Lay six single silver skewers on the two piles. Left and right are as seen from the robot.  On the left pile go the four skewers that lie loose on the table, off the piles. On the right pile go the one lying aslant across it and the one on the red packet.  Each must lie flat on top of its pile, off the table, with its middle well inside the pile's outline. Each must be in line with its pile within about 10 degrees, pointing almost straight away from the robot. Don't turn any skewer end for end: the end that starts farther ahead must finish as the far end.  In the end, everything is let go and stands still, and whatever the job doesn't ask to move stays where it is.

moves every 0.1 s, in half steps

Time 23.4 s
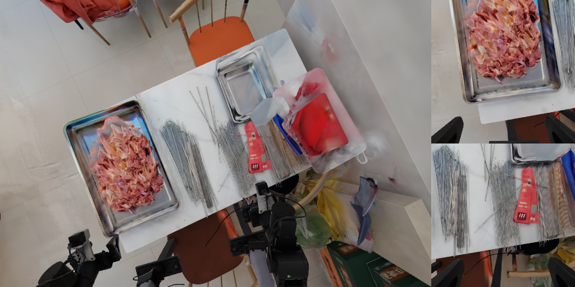C587 R538682212486588546596501528092 L407685174489590543596499527092

R496518507498506500460
R492536515498512500460
R487558526496522501460
R485564535498530500462
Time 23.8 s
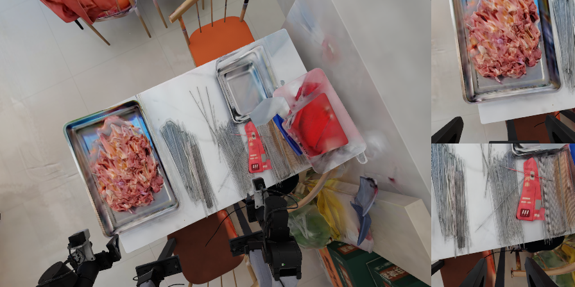C587 R536690213488590541597503523034 L407685174489590543596499527092

R488552538502532499472
R491554545504534499490
R492562549504538499500
R489568551502538499500
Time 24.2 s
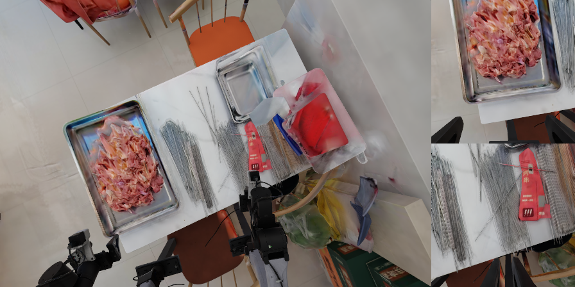C587 R534701217494592540600502509015 L407685174489590543596499527092

R487570550500538500500
R489568553502540499500
R490566549502538499500
R488570549502538499500
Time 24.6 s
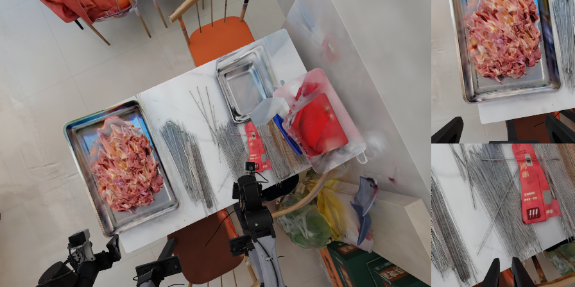C587 R531714223501593536600502493015 L407685174489590543596499527092

R488572549502538499500
R488570547502538499500
R489572545500538498500
R489574545500540498500
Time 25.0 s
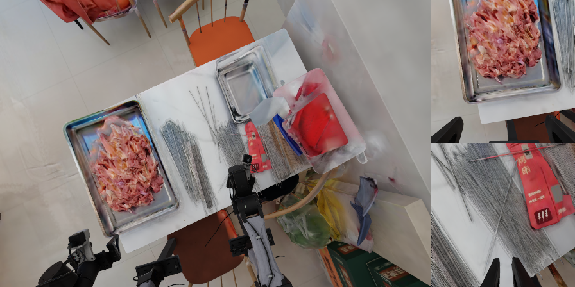C587 R528726229507594533597501477015 L407685174489590543596499527092

R490572541500538498500
R492568533501534496500
R496558526501530496500
R497550520501526496500
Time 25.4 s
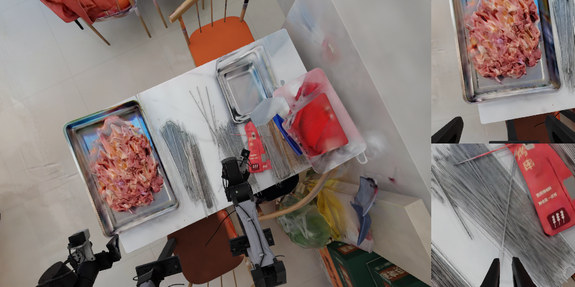C587 R526737234511595530593501463015 L407685174489590543596499527092

R501536513501520496500
R504530509501514496500
R505528505501510494500
R505532503500508494500
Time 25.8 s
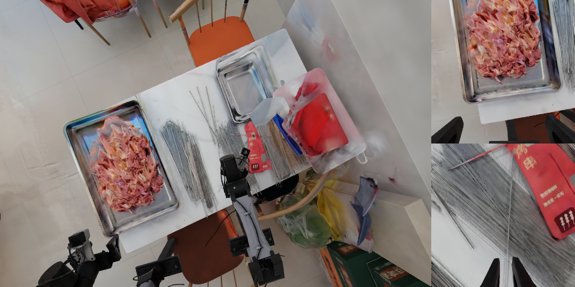C587 R525741235512595530590502457015 L407685174489590543596499527092

R504532499498506493500
R504526499498504493500
R505522497498504493500
R507524498498504493500
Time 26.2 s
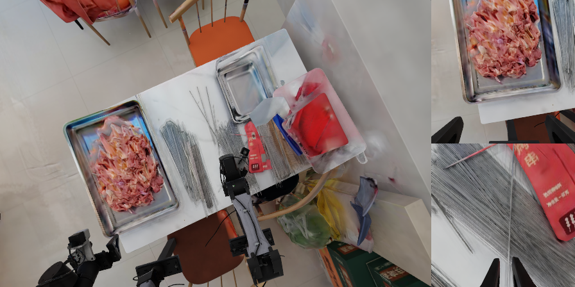C587 R525743236512595530589502455015 L407685174489590543596499527092

R507528496498506493500
R507526496498504493500
R507520496498504493500
R507514498498502493500
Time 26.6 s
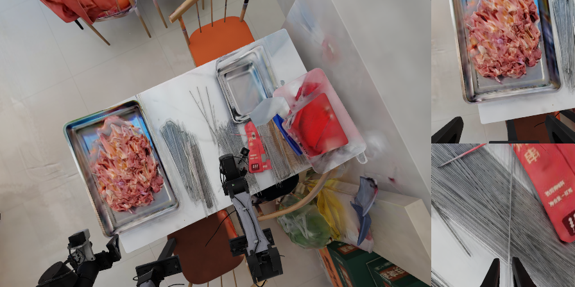C587 R525745236513595529589502454015 L407685174489590543596499527092

R507512496498502493500
R507512496498502493500
R507512496498502493500
R505510495498502493500
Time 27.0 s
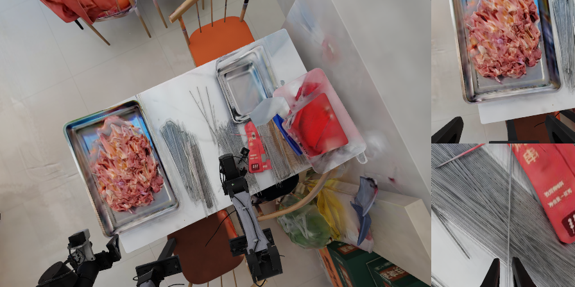C587 R525746236514595529589501454015 L407685174489590543596499527092

R503506495
R503502497
R503500497
hold
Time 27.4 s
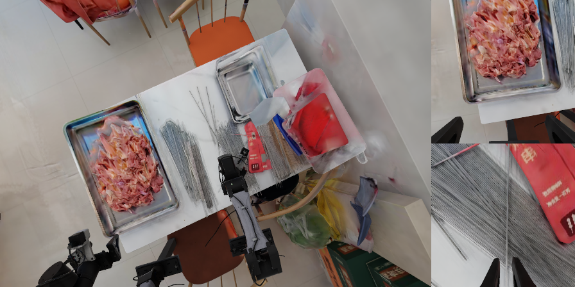C587 R525747236516594529589499453015 L407685174489590543596499527092

hold
hold
R500516498
R502528499
R502528500
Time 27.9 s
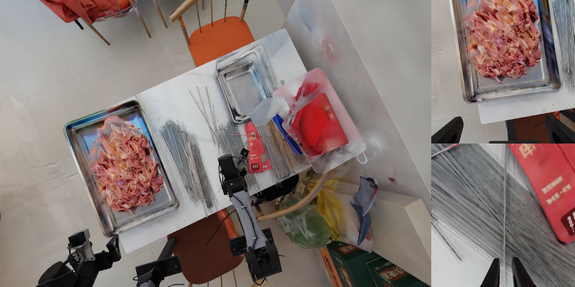C587 R526749234517595527588498453015 L407685174489590543596499527092

R499524506
R497518512
R497518512
R500514510503502503500
